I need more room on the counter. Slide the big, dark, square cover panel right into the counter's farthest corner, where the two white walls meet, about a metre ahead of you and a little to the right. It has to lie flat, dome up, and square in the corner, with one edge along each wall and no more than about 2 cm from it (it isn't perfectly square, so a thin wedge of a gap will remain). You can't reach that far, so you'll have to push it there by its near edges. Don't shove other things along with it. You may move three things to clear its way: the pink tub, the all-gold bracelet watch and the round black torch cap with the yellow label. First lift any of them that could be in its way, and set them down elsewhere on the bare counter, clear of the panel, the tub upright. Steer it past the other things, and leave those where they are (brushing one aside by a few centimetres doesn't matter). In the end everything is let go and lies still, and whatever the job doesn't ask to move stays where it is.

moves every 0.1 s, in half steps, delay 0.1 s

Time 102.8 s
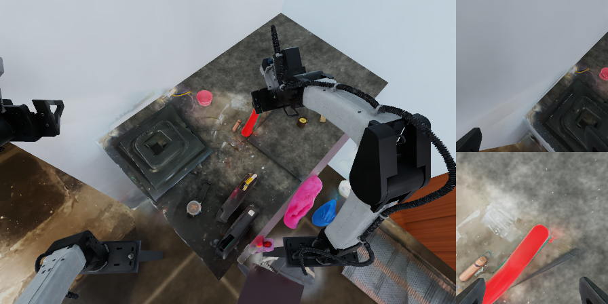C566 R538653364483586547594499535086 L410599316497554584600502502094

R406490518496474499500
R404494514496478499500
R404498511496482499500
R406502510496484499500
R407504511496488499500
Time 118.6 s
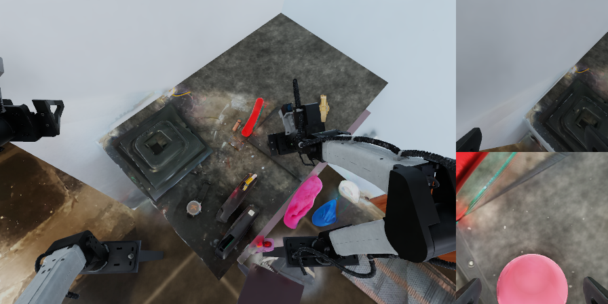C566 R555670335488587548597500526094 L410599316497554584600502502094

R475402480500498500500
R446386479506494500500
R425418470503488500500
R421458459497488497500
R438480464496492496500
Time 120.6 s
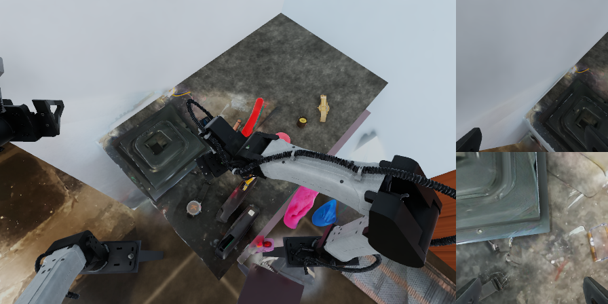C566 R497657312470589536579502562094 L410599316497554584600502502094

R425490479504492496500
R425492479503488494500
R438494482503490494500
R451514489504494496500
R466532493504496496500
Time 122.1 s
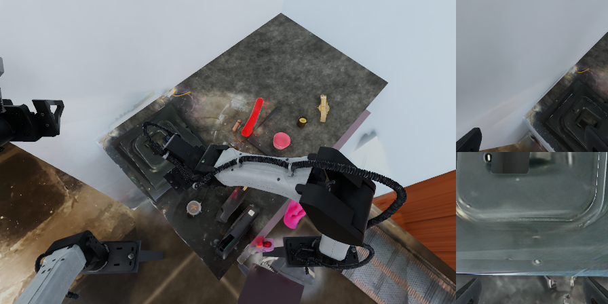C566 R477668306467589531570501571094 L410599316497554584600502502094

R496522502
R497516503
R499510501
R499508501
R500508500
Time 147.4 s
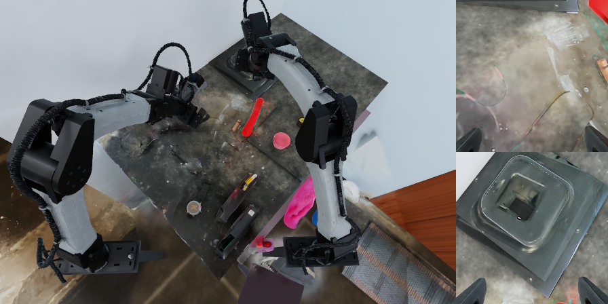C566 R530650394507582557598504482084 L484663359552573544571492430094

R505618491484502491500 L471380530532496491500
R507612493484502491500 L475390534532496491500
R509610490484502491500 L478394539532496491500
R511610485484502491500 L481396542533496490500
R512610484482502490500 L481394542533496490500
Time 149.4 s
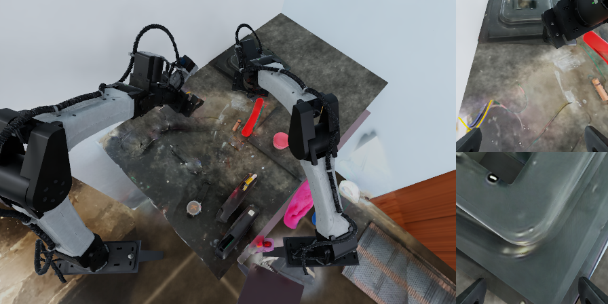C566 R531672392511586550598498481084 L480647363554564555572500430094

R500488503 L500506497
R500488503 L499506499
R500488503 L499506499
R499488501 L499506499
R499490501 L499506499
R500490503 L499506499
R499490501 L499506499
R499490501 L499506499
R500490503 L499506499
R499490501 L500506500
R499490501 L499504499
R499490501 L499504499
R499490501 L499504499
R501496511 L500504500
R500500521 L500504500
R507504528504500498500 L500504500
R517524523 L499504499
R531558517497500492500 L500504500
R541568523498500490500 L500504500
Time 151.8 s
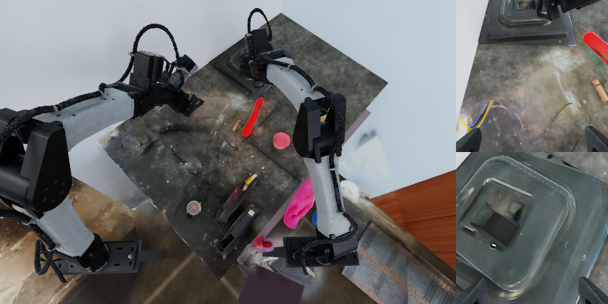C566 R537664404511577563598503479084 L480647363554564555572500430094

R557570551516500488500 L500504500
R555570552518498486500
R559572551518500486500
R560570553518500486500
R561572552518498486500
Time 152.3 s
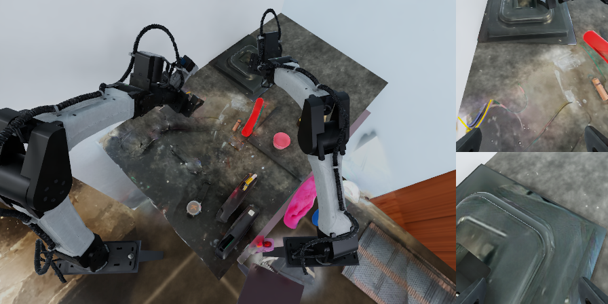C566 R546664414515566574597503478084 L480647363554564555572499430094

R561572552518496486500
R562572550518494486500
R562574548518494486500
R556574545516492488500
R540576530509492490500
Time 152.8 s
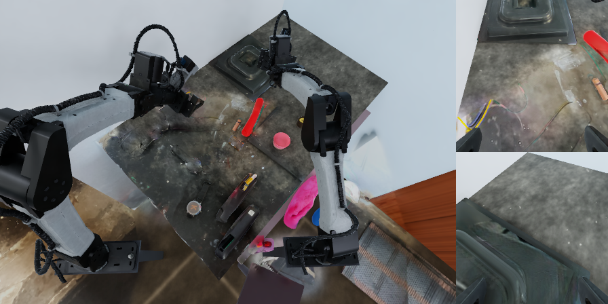C566 R557664425518552584597502478084 L480648363554564555572499430094

R530576527507490493500
R524574524504488493500
R521574524504488493500
R521574521503488494500
R518574516500490494500
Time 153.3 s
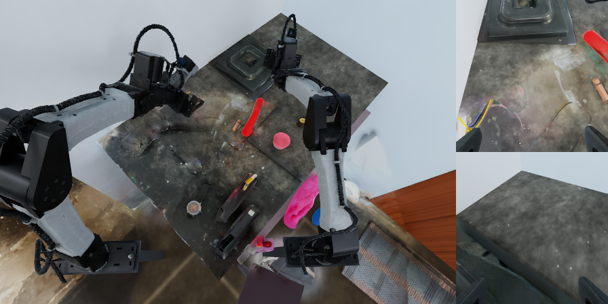C566 R563664430519542589598501479084 L480647363554564555572499430094

R515574513497490495500
R515576513497490495500
R516576512497490495500
R518576513497490495500
R516576509496492496500
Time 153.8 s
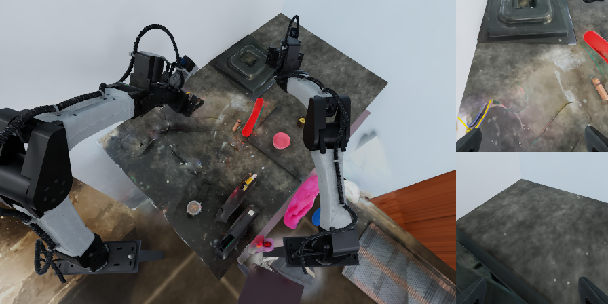C566 R565664433518538591598501480084 L480647363554564555572499430094

R512578505493492496500
R508578500491492495500
R507578498490494496500
R507578498490494496500
R507578498490494496500
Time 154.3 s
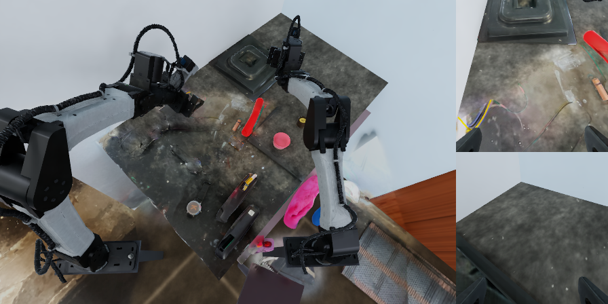C566 R566664434518536591598501481084 L480647363554564555572499430094

R508578497490494496500
R505578491486496495500
R506578487483498495500
R506580484481500494500
R506580484480500495500
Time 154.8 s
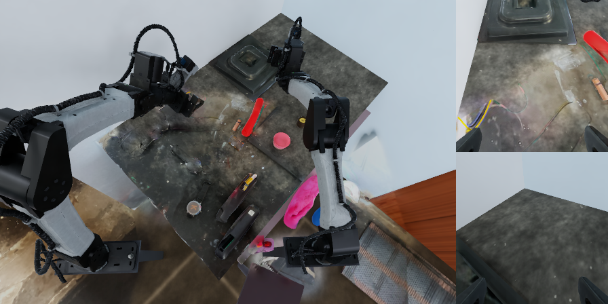C566 R566663436515532594599503484084 L480647363554564555572499430094

R506580484480500495500
R505550483478500494500
R503518484478500494500
R502484486478500494500
R501450487481500494500
R483440468479500497500
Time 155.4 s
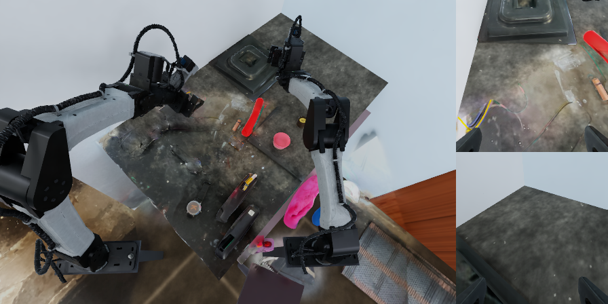C566 R566664436514535592599502484084 L480648363554564555572499430094

R465428452477502498500
R448430435475502501500
R432428426478502504500
R437432436486504506500
R438440434486506506500
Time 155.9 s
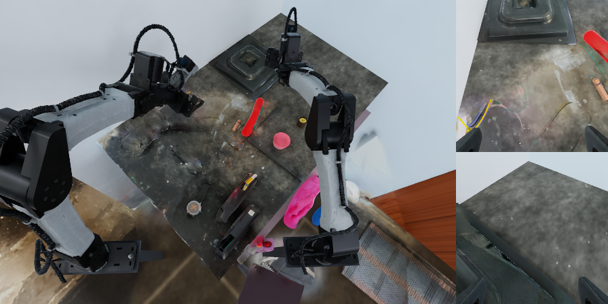C566 R560663427513552585599497486084 L480648363554564555572500430094

R447448431483508507500
R462448437488510505500
R457444432486510506500
R449442428485510505500
R455442436488510505500
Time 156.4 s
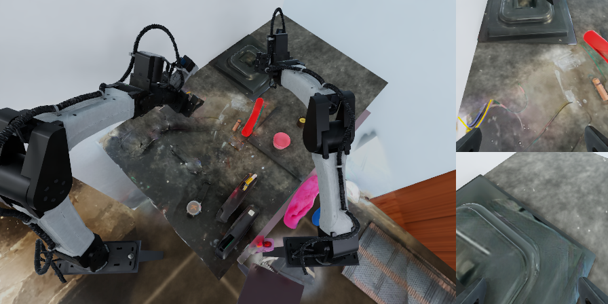C566 R550664417512563577599497487084 L480648363554564555572500430094

R451444429485510505500
R450448423483510507500
R464448430486512504500
R461448427482512505500
R458450424476512506500
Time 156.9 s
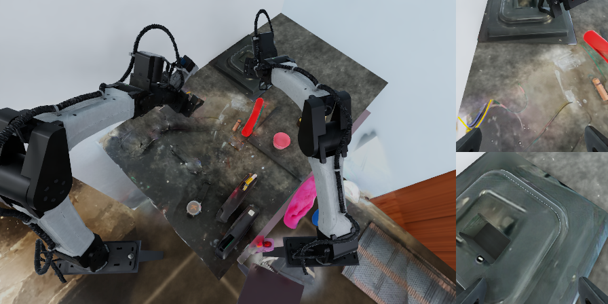C566 R539664406511573568599498487084 L480648363554564555572500430094

R461470427476510506500
R461488436482510505500
R473500446486508504500
R487512461490508502500
R496522472493506502500
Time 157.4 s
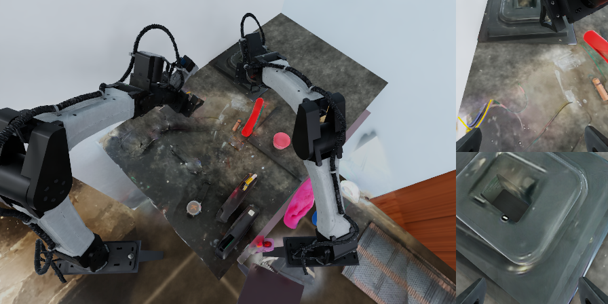C566 R532665397511580559599498484084 L480648363554564555572500430094

R499528477493506502500
R496526483496506502500
R494522489497504503500
R494526489
R494526489
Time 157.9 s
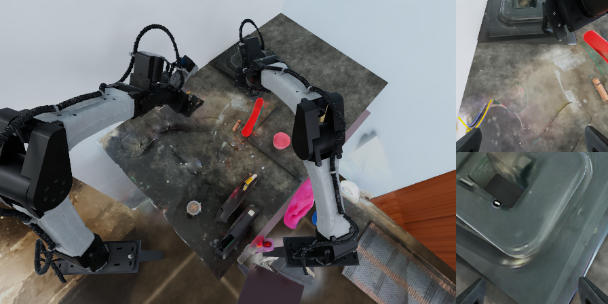C566 R532669395511582556599498483084 L480648363554564555572500430094

R494528489
R494532489
R495538488496504502500
R496542486496504502500
R496542483494504500500
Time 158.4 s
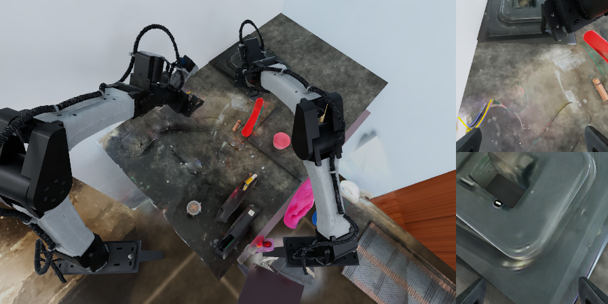C566 R532669396511581557599499483084 L480648363553564555572500430094

R496542483494504500500
R496542483493504502500
R496542483493504502500
R496542483493504502500
R496542483493504499500
R499540483493502499500
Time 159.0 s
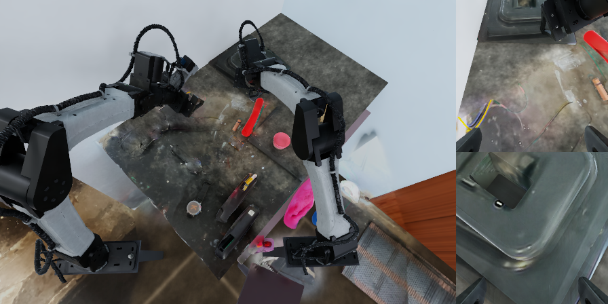C566 R532669396510581558599500483084 L480648363553564555572500430094

R499540483493502499500
R500540482491502498500
R502538483491502498500
R499518489
R500500500500500500500
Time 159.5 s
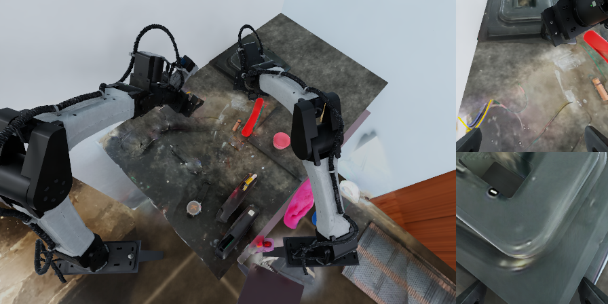C566 R532673396511582557598499483084 L480648363553564555572500430094

R500500500
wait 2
R499510501
R497520503499498499500
R502520507
R508520512
R517522520
R525522525499500499500
R538522539503500497500
R547522547504498498500
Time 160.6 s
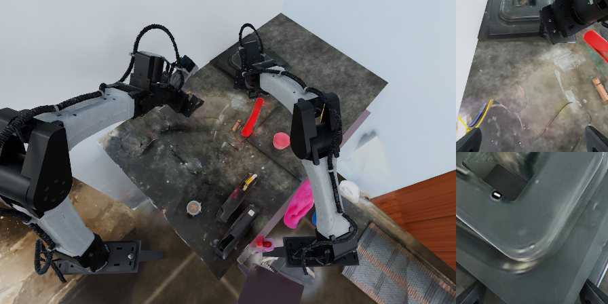C566 R533673398511581557599499483085 L480648363553564555572500430094

R552522552508498497500
R556522558511498497500
R557522559512498495500
R557522559514498496500
R557522559514496496500
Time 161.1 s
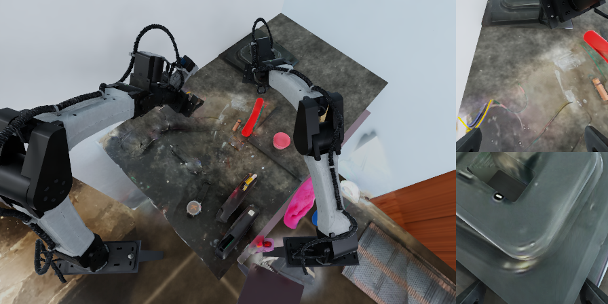C566 R542673407512577563598499482085 L480648363553564555572500430094

R556522558515496495500
R556522558515496495500
R554522556517496496500
R554520554518494495500
R553520555518494495500
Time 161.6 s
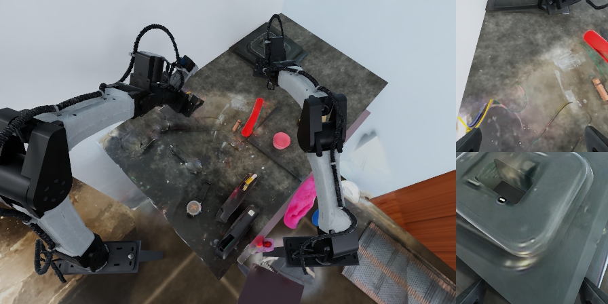C566 R552672418514568572598499481085 L480648363553564555572500430094

R551520551518494495500
R545520546518496495500
R533520535514494496500
R527520527511496497500
R523520523508496497500
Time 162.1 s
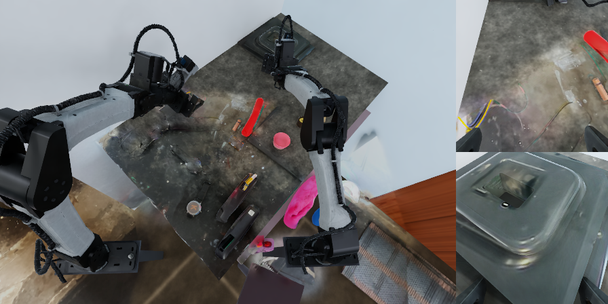C566 R561672428516555582598499481085 L480648363553564555572500430094

R520520520508496497500
R517520517505494497500
R513520512503494497500
R512520511503496497500
R512520511503496497500
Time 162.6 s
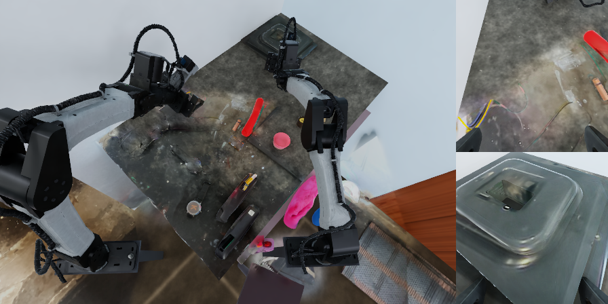C566 R565672432517549586598499481085 L480648363553564555572500430094

R512520513504496498500
R510520509
R506520505
R501520501
R500522500496496499500
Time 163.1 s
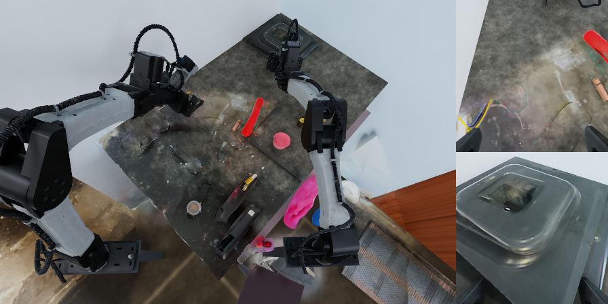C566 R567672434517545588598499481085 L480648363553564555572500430094

R500522500496496499500
R501522499496496499500
R499520499496496499500
R500522497496496499500
R499522499496496499500
R503520503
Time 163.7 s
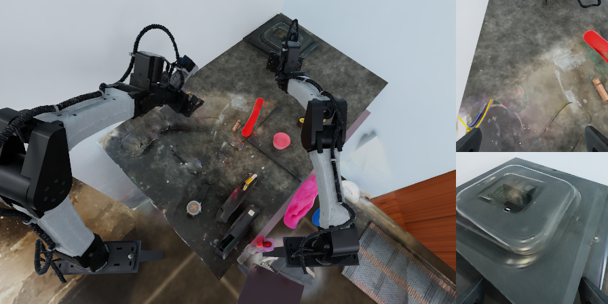C566 R567672434517544588598499481085 L480648363553564555572500430094

R506520505499494499500
R507518507499494499500
R506518505500494497500
R509518508501494499500
R509518508501494499500
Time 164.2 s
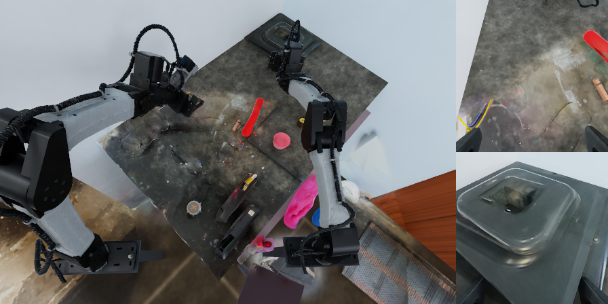C566 R569672436516541590598499482085 L480648363553564555572500430094

R507518507499494499500
R506518505499494499500
R504518504496494499500
R503518503496496499500
R503516503496496499500
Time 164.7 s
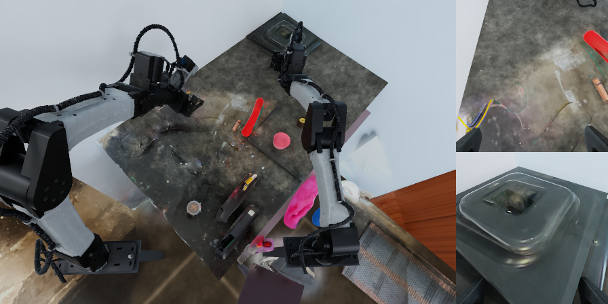C566 R571672438515537592599499484085 L480648363553564555572500430094

R501516501496496499500
R501518501496496499500
R501516501496496499500
R503516503496496499500
R503516503496496499500
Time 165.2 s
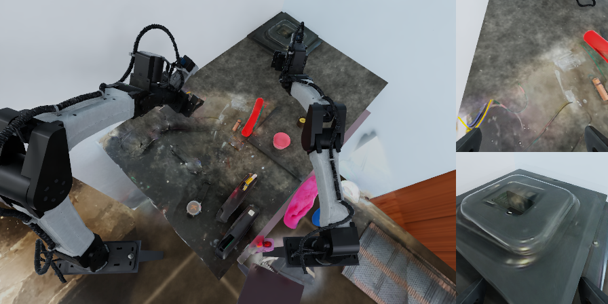C566 R572672439515535592599499484085 L480648363553564555572500430094

R500500500500500500500
hold
hold
hold
R500476497500500500510
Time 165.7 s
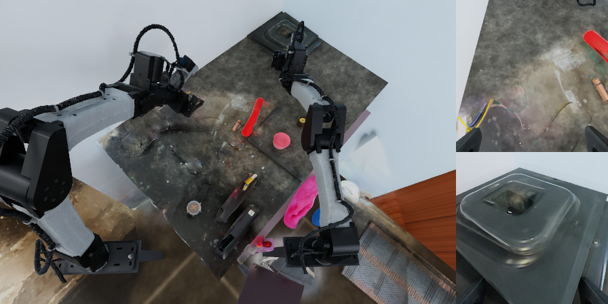C566 R572672439515536592599499484085 L480648363553564555572500430094

R500452494500500500510
R497424479494500500505
R492398461486500501500
R490374440476500503500
R485350430475500504500
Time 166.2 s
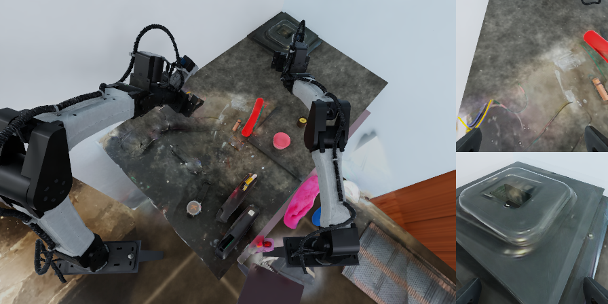C566 R572672435515543589599498484094 L480648363553564555572500430094

R487352451488500505500
R485348460496500507500
R482362460496500507500
R484390464497500506500
R483398477
